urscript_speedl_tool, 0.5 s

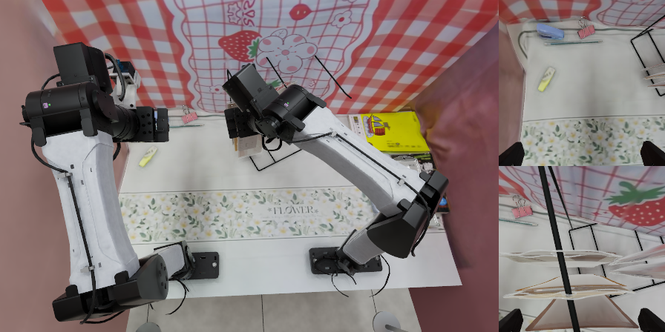R 15 544 364, -14 82 56, 97 1 24, 94. L -224 484 296, 0 89 45, 100 -1 2, 95. Camera 799, 1 92 39, 100 -1 0

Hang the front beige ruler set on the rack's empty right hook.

speedl(in_tool([0.000, 0.000, -0.001, -0.01, 0.00, 0.00]), a=5) # right
rq_move(15) # right
speedl(in_tool([0.000, 0.000, 0.000, 0.00, 0.00, 0.00]), a=5) # left
rq_move(0) # left
